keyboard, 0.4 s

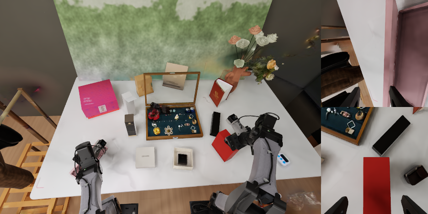R 375 686 366, -11 86 50, 89 -14 43, 77. L -374 774 299, -60 64 49, 56 77 -31, 44. Camera 879, 2 78 63, 100 -2 0

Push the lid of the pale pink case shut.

L> a1 f34 w1 x3
